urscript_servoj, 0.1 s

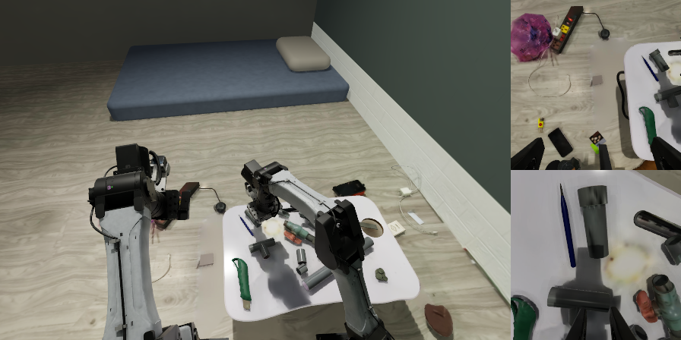R joints 33 126 113 -73 0 7, 373 13 98, 6 3 -100, 44 -90 0, 23. L joints 13 76 98 -84 7 12, 274 272 313, 48 -1 -88, -1 -100 1, 95. Camera -103 72 847, 69 -4 -72, -4 -100 2
servoj([0.5760, 2.2059, 1.9728, -1.2713, 0.0087, 0.1173]) # right
rq_move(194) # right
servoj([0.2252, 1.3260, 1.7059, -1.4607, 0.1239, 0.2011]) # left
rq_move(0) # left

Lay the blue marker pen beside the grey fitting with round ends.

servoj([0.6233, 2.3691, 2.2254, -1.3730, 0.0114, 0.1195]) # right
rq_move(197) # right
